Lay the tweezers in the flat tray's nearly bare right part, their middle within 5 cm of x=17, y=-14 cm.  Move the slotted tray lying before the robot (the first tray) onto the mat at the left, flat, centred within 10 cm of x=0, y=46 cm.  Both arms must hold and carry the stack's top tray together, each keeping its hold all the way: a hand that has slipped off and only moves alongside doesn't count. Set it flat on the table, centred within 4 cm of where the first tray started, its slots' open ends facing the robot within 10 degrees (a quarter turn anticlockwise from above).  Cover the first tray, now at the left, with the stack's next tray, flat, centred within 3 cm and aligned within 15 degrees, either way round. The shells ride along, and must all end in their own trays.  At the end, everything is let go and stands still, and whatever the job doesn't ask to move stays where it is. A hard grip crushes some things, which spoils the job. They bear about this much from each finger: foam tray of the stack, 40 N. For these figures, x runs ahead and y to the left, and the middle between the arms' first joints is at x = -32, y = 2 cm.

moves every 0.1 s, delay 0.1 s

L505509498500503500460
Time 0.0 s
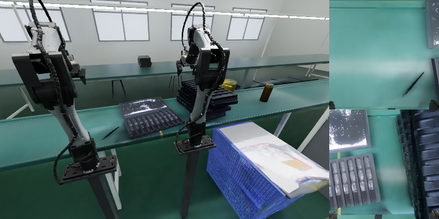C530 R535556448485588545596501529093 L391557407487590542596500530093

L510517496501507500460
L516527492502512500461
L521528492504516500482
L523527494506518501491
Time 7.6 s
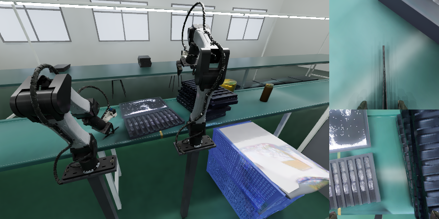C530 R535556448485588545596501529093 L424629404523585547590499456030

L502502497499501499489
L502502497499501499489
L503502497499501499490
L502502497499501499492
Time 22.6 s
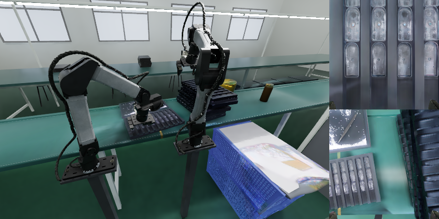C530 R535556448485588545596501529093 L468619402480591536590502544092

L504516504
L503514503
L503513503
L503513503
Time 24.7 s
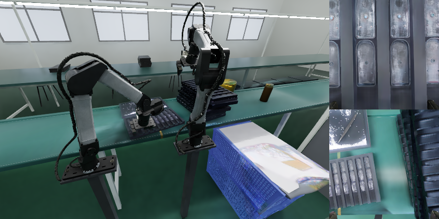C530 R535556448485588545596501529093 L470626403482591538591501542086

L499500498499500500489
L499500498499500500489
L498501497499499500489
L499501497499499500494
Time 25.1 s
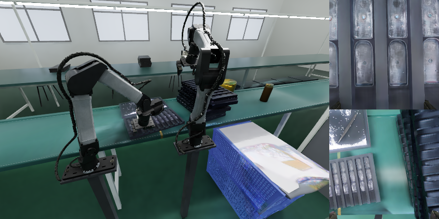C530 R535556448485588545596501529093 L470626404482591538591501541077

L498500497499499500494
L499493497499500500494
L499487497499500500504
L499474496
L500461496
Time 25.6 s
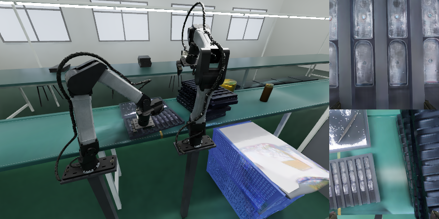C530 R535556448485588545596501529093 L470626403482591537591501541077

L501464498
L503472503
L505481506504499498500
L508484508505499497500
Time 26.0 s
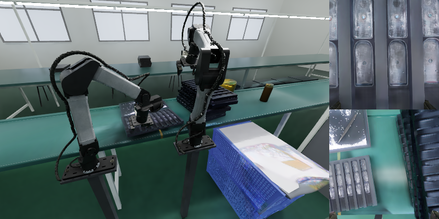C530 R535556448485588545596501529093 L468620400479592533591506541078

L510484510506499496500
L510484510506499496500
L509486510506499496500
L507489508505499496500
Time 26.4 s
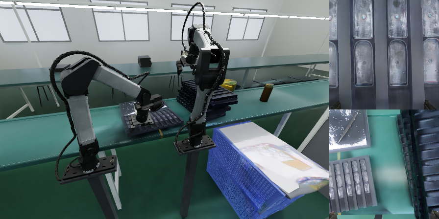C530 R535556448485588545596501529093 L468619401480592533591506541078

L504492506504499498500
L502496505503500499500
L501498504
L500499503
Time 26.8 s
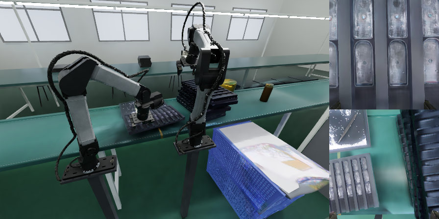C530 R535556448485588545596501529093 L470616402482592535591502542078

L500500502
hold
hold
hold
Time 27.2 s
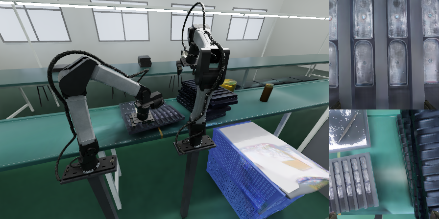C530 R535556448485588545596501529093 L470616402481591536591502542078

hold
hold
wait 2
L488501498
L478500497
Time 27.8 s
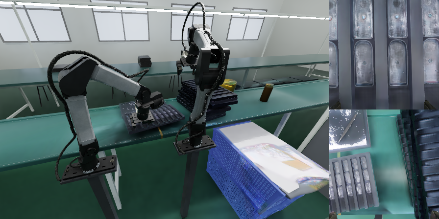C530 R535556448485588545596501529093 L470616402482591537591501542078

L464500495499499501500
L456501495
L452503494
L453503494498499501500
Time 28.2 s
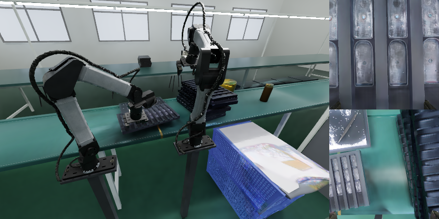C530 R535556448485588545596501529093 L459615401482591537590500543078

L456503494
L458503494
L459505493497502499500
L460506493497502499500
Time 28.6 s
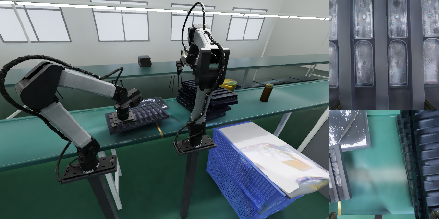C530 R535556448485588545596501529093 L443614399479590538589501546078

L462506492496503498500
L463506492496504498500
L465506493496505497500
L466506493496505497500
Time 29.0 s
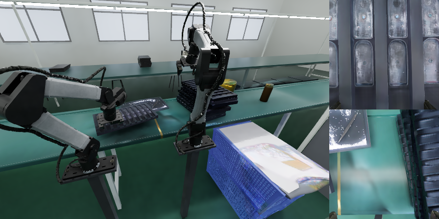C530 R535556448485588545596501529093 L427613397476590537587502550078

L468506493497506496500
L469506494498507496500
L469506494498508495500
L470505496499508495500
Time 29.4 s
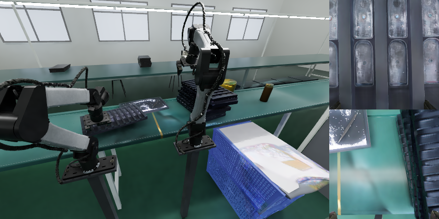C530 R535556448485588545596501529093 L412613393474591534584504553078

L471505498500509494500
L473504499502510494500
L473503500503511494500
L472502502504511495500
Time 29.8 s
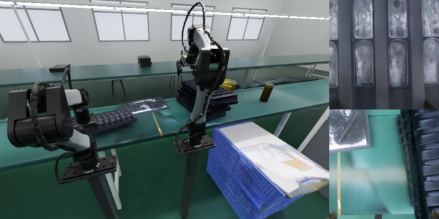C530 R535556448485588545596501529093 L397614387473592529582506556078

L471502504505511495500
L469500506506511495500
L466497508508511496500
L463492511510510497500
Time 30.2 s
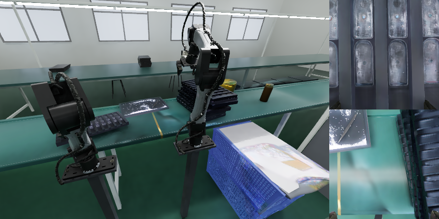C530 R535556448485588545596501529093 L386617381476594524582506557078

L460490513512510498500
L459490512512509499500
L459491511512509499500
L461492511511508499500
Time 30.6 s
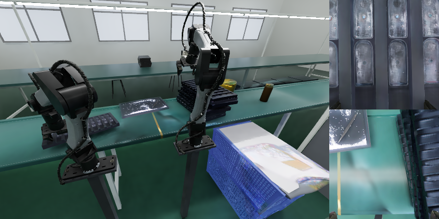C530 R535556448485588545596501529093 L372617377477594524582505557078

L474493514511508499500
L480500516512508499500
L485506516512507498500
L484510514512505497500
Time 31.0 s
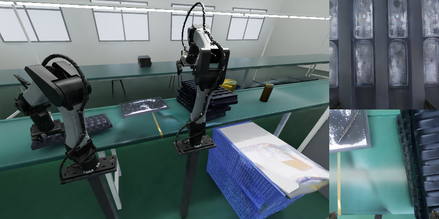C530 R535556448485588545596501529093 L363617375477594524583506555078

L488510515511505498500
L491508517511504499500
L493508516510504500500
L496511514509503499500
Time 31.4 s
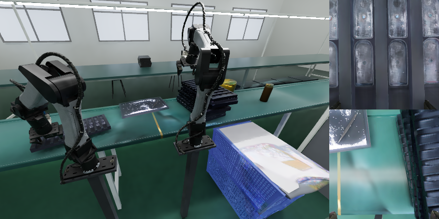C530 R535556448485588545596501529093 L360620376478594527584504554078

L500510512509502498500
L502512510508502497500
L503513509507502496500
L503515509507502496500
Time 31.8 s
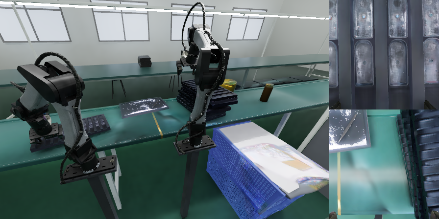C530 R535556448485588545596501529093 L359621377476593529585505553077

L504515508506502496500
L505512507506501496500
L505510506505501495500
L505509506505501495500
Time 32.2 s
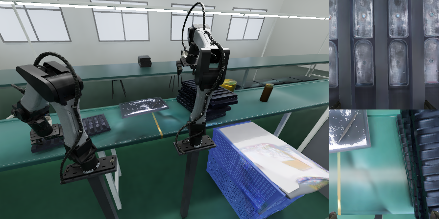C530 R535556448485588545596501529093 L358623377476592531585505553077

L505509506505501495500
L505509506505501495500
L506507505505501496500
L505504505504502497500
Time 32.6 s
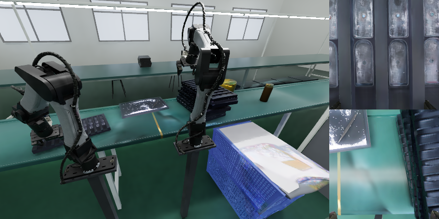C530 R535556448485588545596501529093 L358625378478592531585502553077

L504501505503502498500
L503499505503502499500
L502498504503502499500
L502498504
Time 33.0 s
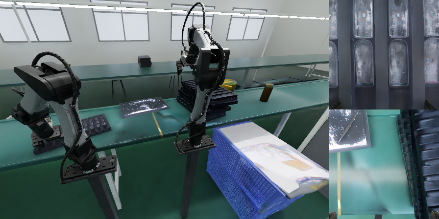C530 R535556448485588545596501529093 L359626378479592533585501553077

L501498503
hold
hold
hold
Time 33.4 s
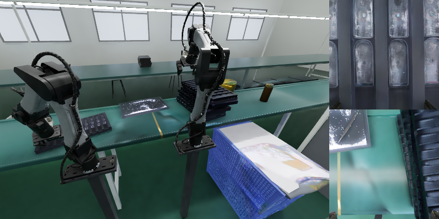C530 R535556448485588545596501529093 L360625379480592535586499552077

hold
hold
R504501498500504500476 L500499499500500500516
R508502496500508500476 L499499500500500500516
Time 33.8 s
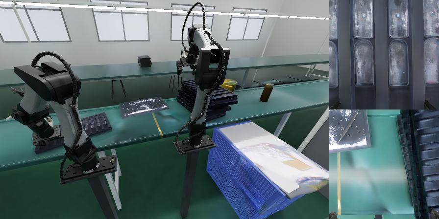C530 R535556448485588545596501529088 L360625379481591535586498552080

R513504493499513500486 L499496499499500501511
R518504491500518500500 L498494497
R522504491500521500500 L498491497
R523504491501523500500 L498487497
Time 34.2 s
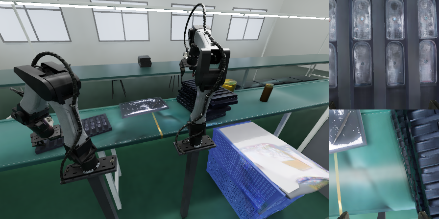C530 R538558446490589545598502519069 L360625379482591537586497551092

R523504491501523500500 L498482497
R523505492501523500500 L498479497
R523504492501523500500 L503469499498501501500
R522504493501522500500 L507462501499501501500
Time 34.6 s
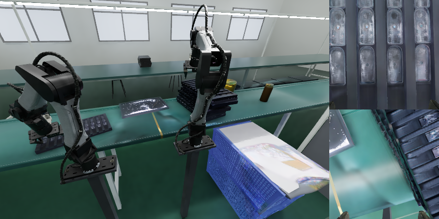C530 R544559443499589545600503498069 L359620380481591537586497551092

R518503494501518500500 L510465501
R516503495501516500500 L522474507501504499500
R516502495501516500500 L534484514502508498500
R517503494501516499500 L541487519503509497500
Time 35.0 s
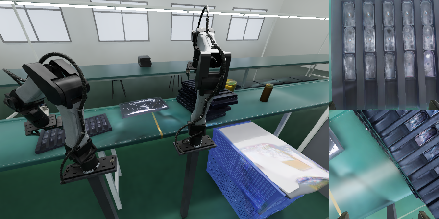C530 R549561441505589544598503481069 L361609382479589540587499549092

R517503493500517499500 L542489520505509498500
R518503493500517499500 L544493519505509497500
R518503493500517499500 L544496518504508497500
R518504491500517499500 L543495519504508497500
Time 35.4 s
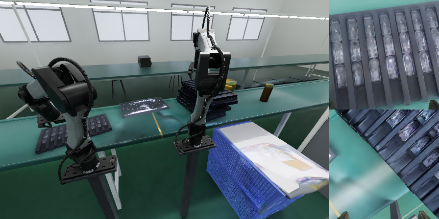C530 R552562439511590543594504467069 L373603390483586548593497537092

R517504490500516499500 L542495520505508498500
R517503490500516499500 L539495519505507498500
R517504490500517499500 L539495519505507498500
R517505490499517499500 L537494519505507499500
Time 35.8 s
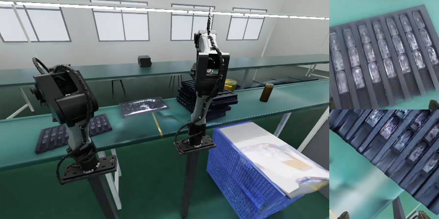C530 R557563437517590541589504454069 L386600398491582556597494525092

R517505490499517499500 L535494520506506499500
R518504490499517499500 L533493521506506500500
R518505489499517499500 L532492522507505501500
R517505488498516499500 L530491522507505502500
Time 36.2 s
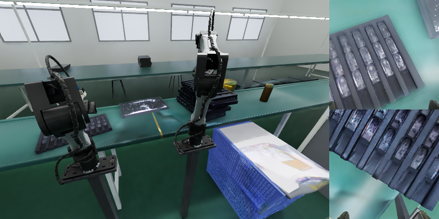C530 R561564436522590538581504441069 L400596405501578562599490511092

R517505488498516499500 L528491522507504503500
R517505488498516499500 L525491523507503503500
R517506487498516499500 L524491524508503504500
R517506487497517499500 L524490524508502504500
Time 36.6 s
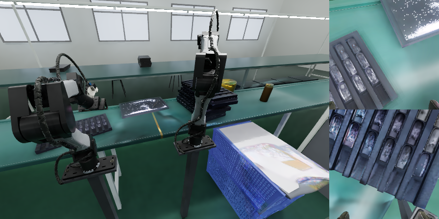C530 R565565434527590534572505430069 L413593412510574567599489498092

R516506487497517498500 L525490525508503504500
R516506487497516498500 L524490526508502503500
R517507487497516499500 L525489527509502503500
R518507487497517499500 L526485528510502503500
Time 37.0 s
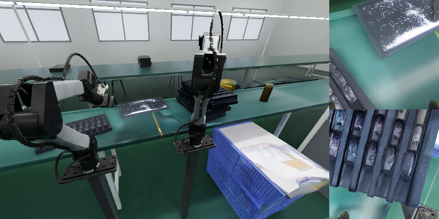C530 R569566432531590530561505421069 L425591418517570569598489486092

R517507488496517499500 L526482529511503503500
R514507489496515499500 L527480530512503503500
R513508489496513499500 L528476531513503502500
R512506489496512499500 L529474531514503502500
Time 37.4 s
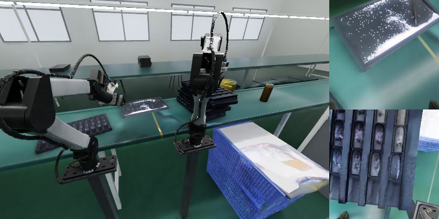C530 R573567430534591525549505413069 L437591424525568569596490475092

R509505491496509499500 L530474531514503501500
R507504493497506498500 L532475530514504501500
R505503494497504498500 L532475529513504500500
R505503494497503498500 L534475529513504500500
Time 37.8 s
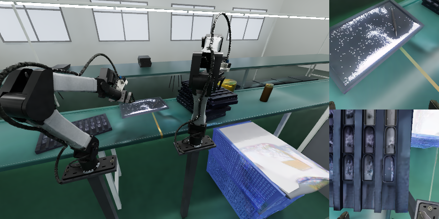C530 R574568429535591522544505410069 L450588430533563570593491464092

R504502494497502498500 L535474528513504499500
R504502494497502498500 L536475527513504499500
R504502494497502499500 L536476526513505499500
R502502495 L537476526512505498500
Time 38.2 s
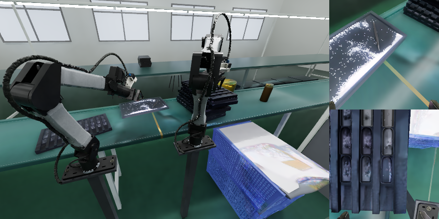C530 R575568429536591521543504410069 L463585435542558570588492454092

R501502497 L537476525512505498500
L539477524512505498500
L541477522512506498500
L542478521511507498500
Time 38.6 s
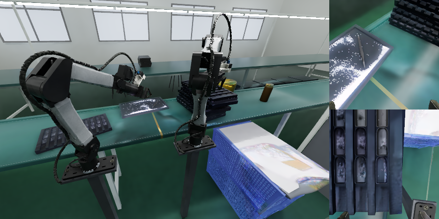C530 R575568427537591519541502409069 L475582441549554568583493445092

L543478520511507497500
L544478519511508497500
L544480517510508497500
L546481516510509497500
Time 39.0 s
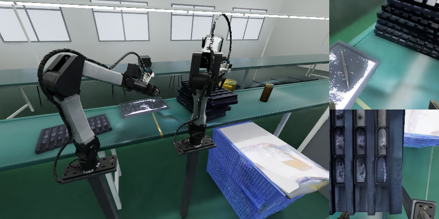C530 R575568427537591518541501409069 L489580445557550565577494437092

L547481515509509496500
L546482514509509496500
L547482513509509496500
L547483513509509496500
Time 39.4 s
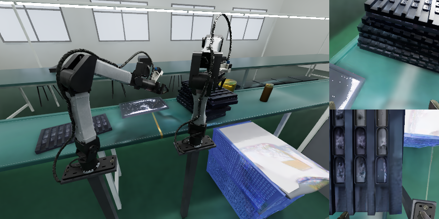C530 R575568427537591518541501409069 L503578449566546560570494428092

L547483513509509496500
L548484512508509497500
L548485512508509497500
L547486511508509497500
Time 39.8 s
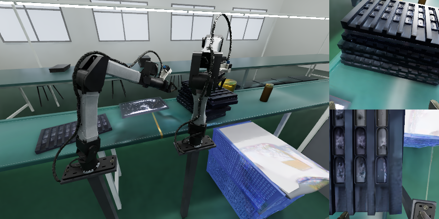C530 R575568427537591518541501409069 L517575452574541554561494421092

L547490509507510497500
L546493509506510498500
L544494508505509498500
L533497504504506499500
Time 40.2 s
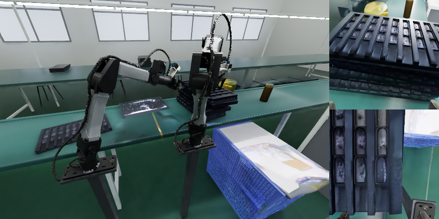C530 R575568427537591518541501409069 L532571456581535547551496414092

L527499502503505500500
L524499502503504500500
L524498505503504500500
L522501504503503500500
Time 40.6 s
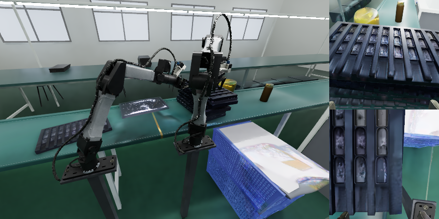C530 R575568427537591518541501409069 L540570457585533542545497411092

L519503502502503501500
L516504501
L515503502502501501500
L515503502502501500500
